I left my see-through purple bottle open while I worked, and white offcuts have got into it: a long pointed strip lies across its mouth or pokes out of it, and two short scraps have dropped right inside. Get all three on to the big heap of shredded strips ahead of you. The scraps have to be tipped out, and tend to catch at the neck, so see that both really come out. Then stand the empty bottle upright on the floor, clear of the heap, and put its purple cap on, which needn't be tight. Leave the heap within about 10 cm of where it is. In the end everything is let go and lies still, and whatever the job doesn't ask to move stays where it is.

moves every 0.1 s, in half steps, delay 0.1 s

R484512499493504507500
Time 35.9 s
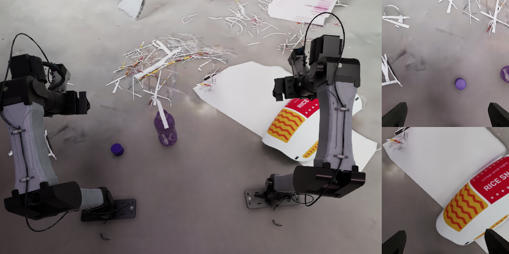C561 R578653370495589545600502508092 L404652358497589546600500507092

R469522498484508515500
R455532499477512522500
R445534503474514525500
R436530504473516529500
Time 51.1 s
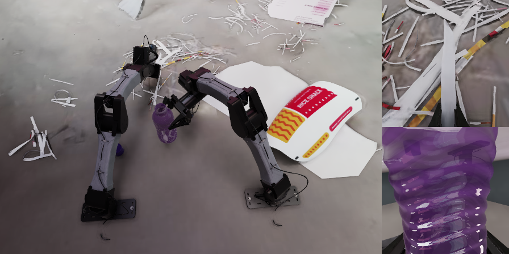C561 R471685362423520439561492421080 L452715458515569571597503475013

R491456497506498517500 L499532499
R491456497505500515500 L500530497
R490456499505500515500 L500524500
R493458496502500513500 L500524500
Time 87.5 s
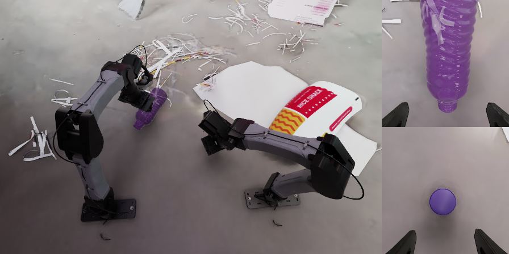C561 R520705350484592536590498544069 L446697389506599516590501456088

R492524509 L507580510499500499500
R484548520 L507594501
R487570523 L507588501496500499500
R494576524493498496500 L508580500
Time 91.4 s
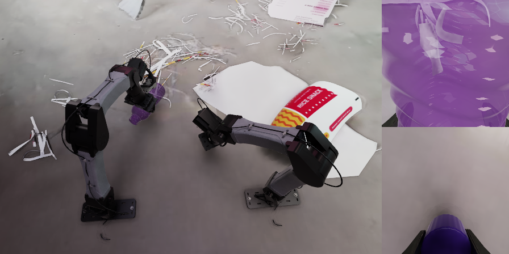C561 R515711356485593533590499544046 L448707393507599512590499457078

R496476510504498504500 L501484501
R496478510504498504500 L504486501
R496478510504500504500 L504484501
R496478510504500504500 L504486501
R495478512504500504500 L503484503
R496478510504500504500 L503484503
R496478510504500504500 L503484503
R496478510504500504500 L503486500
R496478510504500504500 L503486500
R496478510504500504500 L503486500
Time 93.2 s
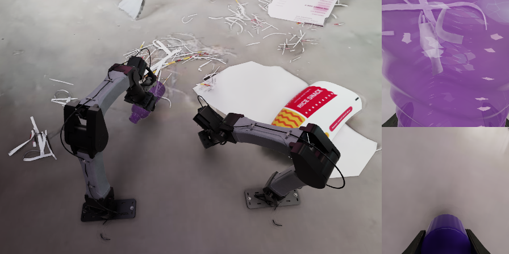C561 R515708357483592535590500544046 L448704393507599515590500456078

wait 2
L509506511495488490500
L519508521494476480500
L528510534492464473500
L537526537486458465500
L541542541482456461500
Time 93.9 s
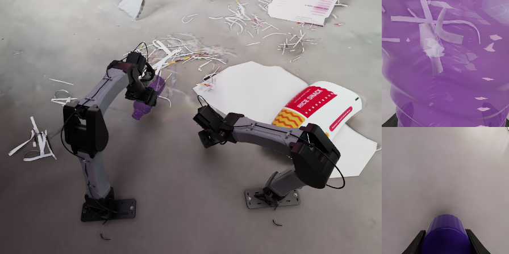C561 R515708357483592535590500544046 L451700397512597519594495465078

L541548544479456458500
L539542555481454455500
L537536560484454455500
L538532565486456454500
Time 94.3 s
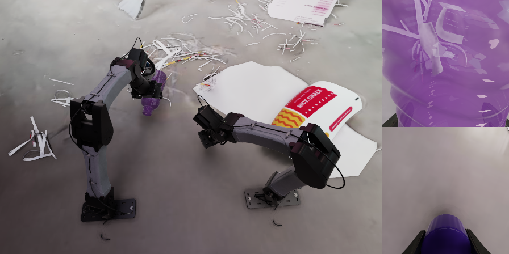C561 R515708357483592535590500544046 L457702405526595520596477485078

L536532567486458454500
L532534574487458452500
L528534575487460452500
L525536578488462451500
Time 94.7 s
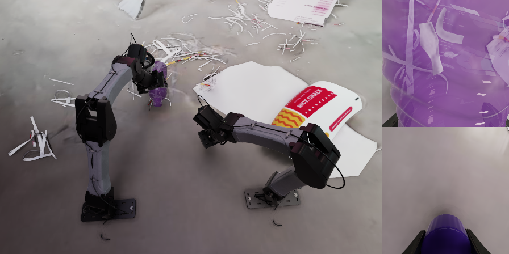C561 R515708357483592535590500544046 L463701417540587529590457504078

L521536580490462449500
L517536581490464449500
L511538579488466451500
L507540578488470451500
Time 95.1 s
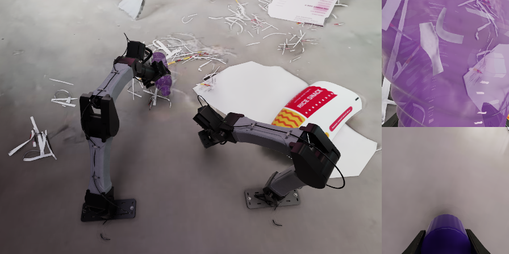C561 R515708357483592535590500544046 L467700432553574542576437517078

L503542576488470451500
L497542574490472452500
L492542570490474455500
L487542564492478459500
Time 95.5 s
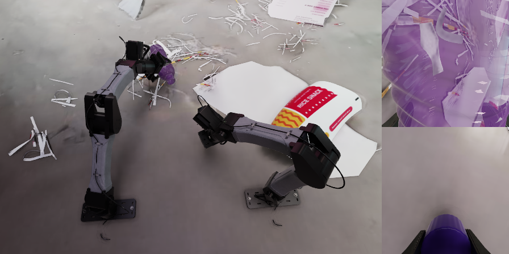C561 R515708357483592535590499544046 L468698448561556556553419523078

L484542561493480463500
L478542556495482468500
L474540555499482472500
L472542550504484479500
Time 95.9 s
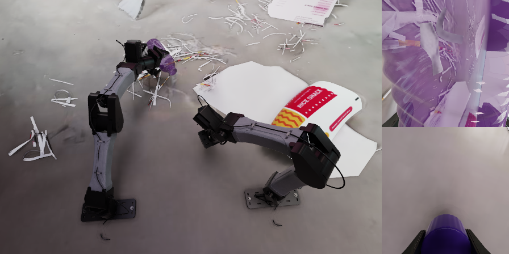C561 R515708357483592535590499544046 L467696457562544565539411523078

L468544549507484484500
L463546545510484493500
L458550545514484502500
L453552544519482512500
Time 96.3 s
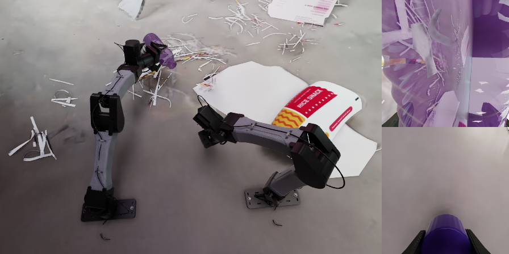C561 R515708357483592535590499544046 L466693464561531573529406515078

L452554543522482518500
L450558538525484526500
L452562534527484530500
L450566530527484536500
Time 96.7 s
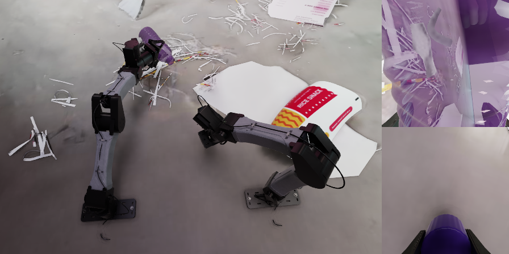C561 R515708357483592535590499544046 L462689470554519582536407498078

L451572526524484539500
L454582520520484540500
L457592517518484542500
L461596513516484545500
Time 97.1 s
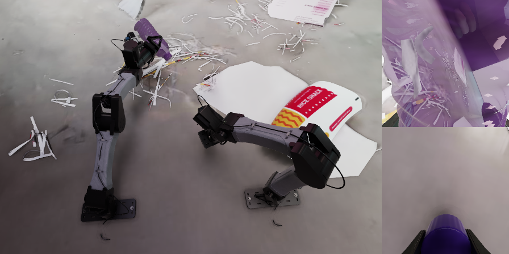C561 R515708357483592535590499544046 L458684473546507589550415481078

L465592511514486546500
L468586508514486546500
L475578507517486546500
L479576505516488548500
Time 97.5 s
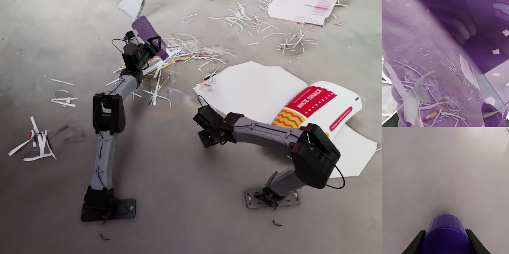C561 R515708357483592535590499544046 L456683474540502592564428474078

L479574505516488548500
L482568505516488548500
L486568503516488548500
L490572505514490549500
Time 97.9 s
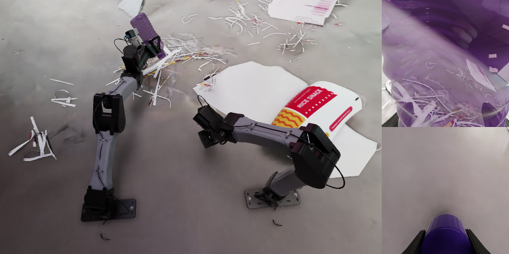C561 R515708357483592535590499544046 L453681474535494594578447468078

L494572503514490549500
L497572503514490549500
L500578503513490548500
L504586504513492548500
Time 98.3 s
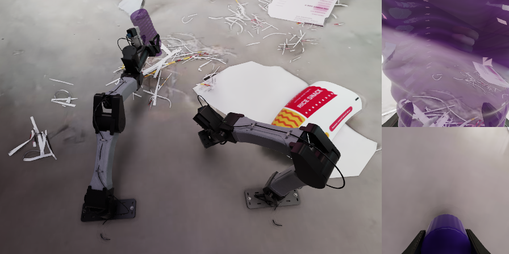C561 R515708357483592535590499544046 L452676474532486594589469465078

L507588504512492549500
L506594505509490555500
L504590507508490559500
L503584506511488565500
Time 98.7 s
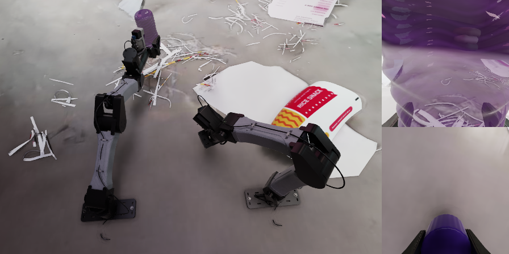C561 R515708357483592535590499544046 L453676474532482593594494467078

L503582506512486569500
L503582506512486572500
L503584506512486572500
L503584506508488565500
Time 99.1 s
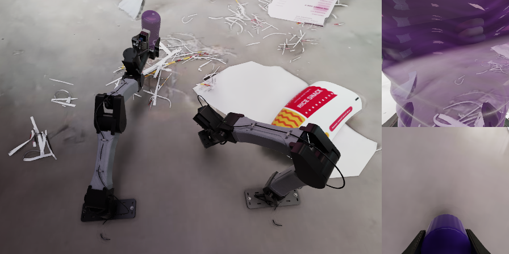C561 R515708357483592535590499544046 L453676474532481593593526474078

L503586506506490558500
L503586506500492541500
L503586506495496526500
L503586506492498514500
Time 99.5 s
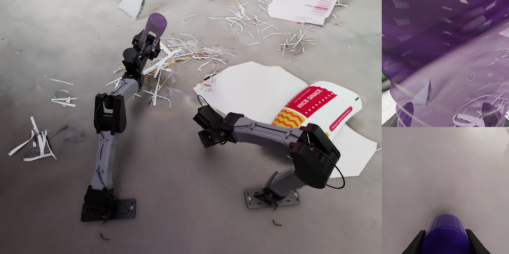C561 R515708357483592535590499544046 L453676474532481593585550481078

L503586506489498509500
L503586506489500506500
L503586506487500505500
L503586506487500505500
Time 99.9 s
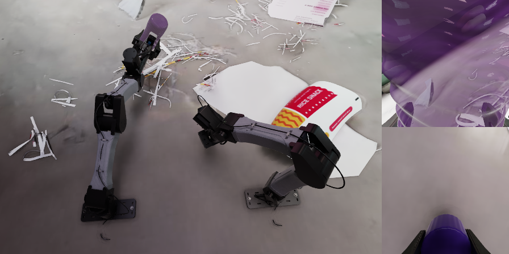C561 R515708357483592535590499544046 L453676474532481593583552482078

L503586506487500505500
L503586506487500505500
L503586506487500505500
L503586506487500505500
L503578506489500503500
L503556503490500502500
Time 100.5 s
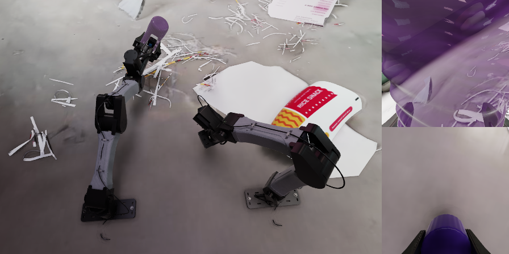C561 R515708357483592535590499544046 L453682474532484594583553481078

L501530501
L500522500
L500522500
L500522500
L500522500
L500522500
L500520500
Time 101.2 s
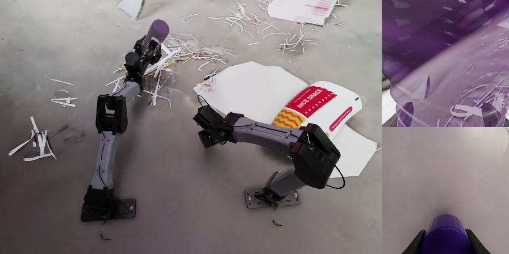C561 R515708357483592535590499544046 L453684474532485594583553480078

L500516500
L500512500
L501510501
L501508501
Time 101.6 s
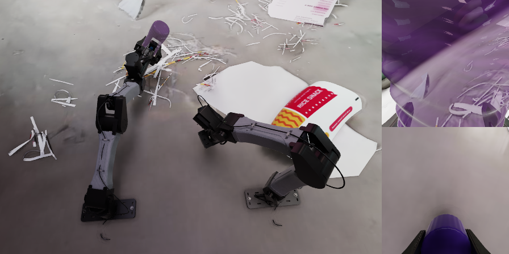C561 R515708357483592535590499544046 L453685474532486594583553480078

L501508501
L500506500
L501506501
L500506500
L500504500
hold
L500504500
L500504500511496529500
L500504500520490560500
L501504501533484594500
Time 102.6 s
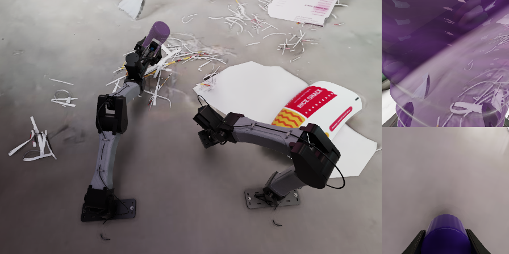C561 R515708357483592535590499544046 L453686474532487594577561483078

L500502500541480617500
L500500500545478627500
L500498500545478630500
L512482484529482607500
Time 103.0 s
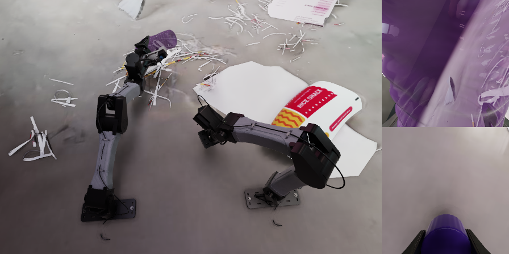C561 R515708357483592535590499544046 L453687474532487594538592500078

L522468468513484583500
L531436449501486561500
L535362437507488545500
L520326455519492526500
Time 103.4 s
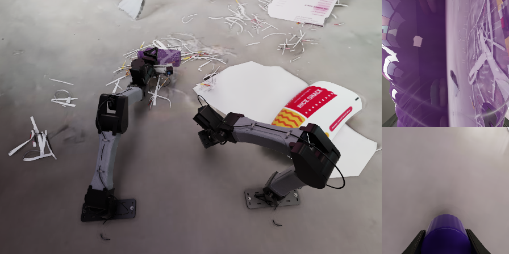C561 R515708357483592535590499544046 L458700467530509595491599493078

L501338479524494512500
L492380476515492511500
L497418453499488516500
L506410432494486521500
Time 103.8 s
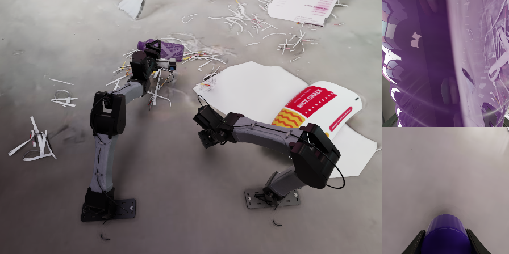C561 R515708357483592535590499544046 L460687464528507596484599497078

L519372422501486523500
L515360446512492514500
L500374467516492507500
L490406458507490510500
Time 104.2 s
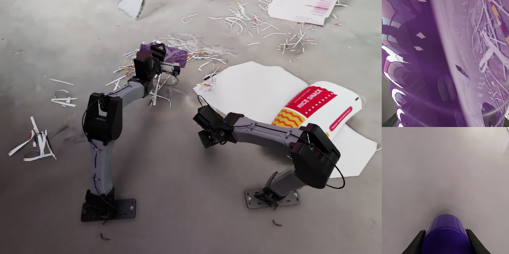C561 R515708357483592535590499544046 L464681454523517596473596490078

L491426437496486516500
L503410421495486520500
L508388436506490514500
L505378436510488512500
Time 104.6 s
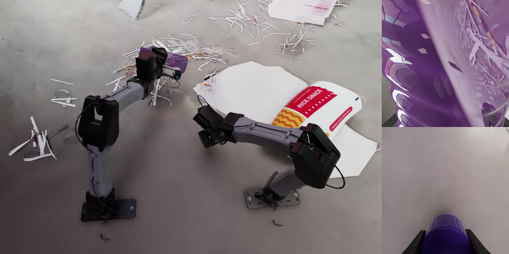C561 R515708357483592535590499544046 L465680445516529594463590479078

L493396428503486517500
L494410415496484521500
L495412435503488514500
L495406435506488514500
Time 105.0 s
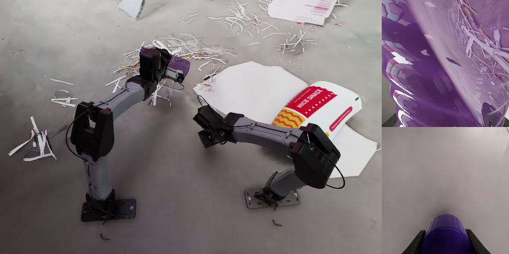C561 R515708357483592535590499544046 L468673434509536593453584472078

L489414427503488517500
L491418413499486521500
L493416434506490514500
L491414434509490514500
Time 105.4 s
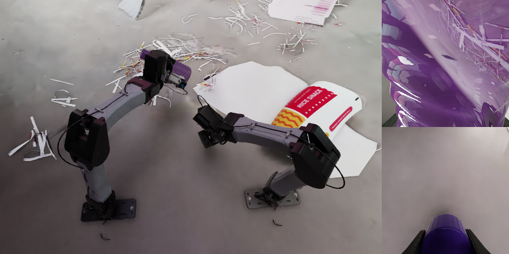C561 R515708357483592535590499544046 L470669423501542591444576466078

L486422427505490518500
L489424413501490523500
L492424432506492514500
L488420434509494514500
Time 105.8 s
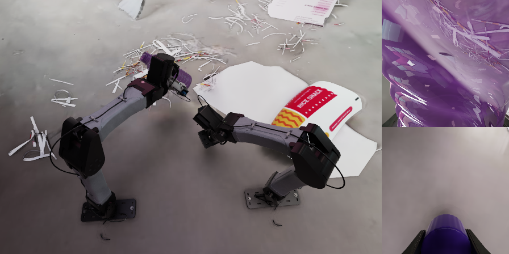C561 R515708357483592535590499544046 L471665412494546589435566462078

L486422427508494515500
L489420413506496520500
L489424432509496511500
L488426434510496512500
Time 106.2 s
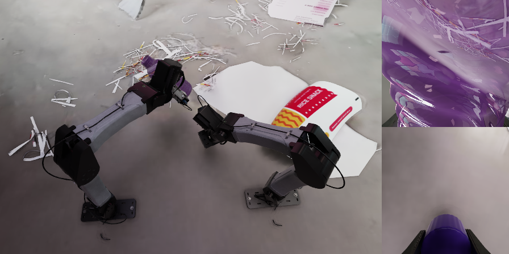C561 R515708357483592535590499544046 L473661400489548587427556460078

L486432427508498515500
L493428414506502520500
L489426435510500510500
L489424438512502508500
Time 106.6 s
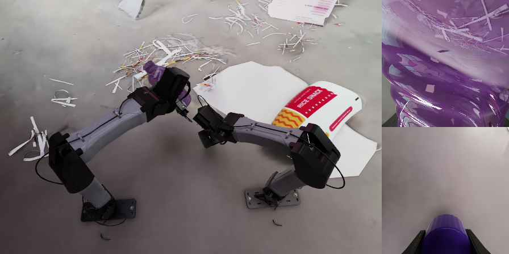C561 R515708357483592535590499544046 L475658387486549586418543462078

L491428431512504511500
L499426417510508512500
L494426437513506507500
R506490500499494501500 L494430439513506504500
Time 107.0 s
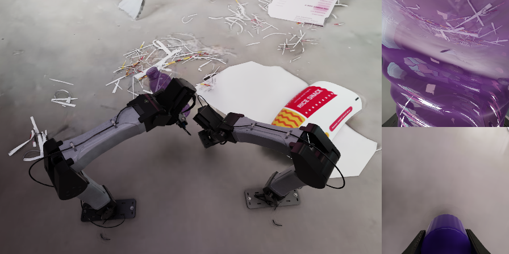C561 R515708357483592535590499544046 L477655375486549586411532467078

R513478501499488501500 L498434435513508507500
R516468501499484501500 L507434419512514508500
R503466497500484506500 L501434441513510501500
R494460497500480508500 L504434443513510498500
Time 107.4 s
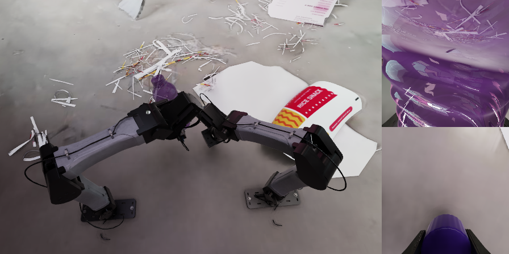C561 R519706358485593535589497546046 L480653364489548587405521476078

R497460494499476507500 L508436439513512498500
R500454494499474507500 L517438426513518498500
R494462495499476507500 L508440447512512492500
R491460492500474506500 L508444447512512492500
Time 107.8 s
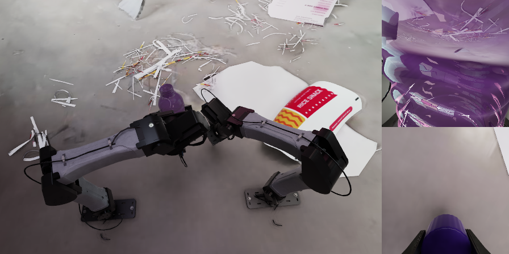C561 R520702358483593533585497553046 L485652354495547588402514487078

R494458489500472506500 L512448443511514494500
R495450487500470506500 L524452430511520494500
R491458492500476508500 L513452454511512488500
R490454490500472508500 L513460457511510491500
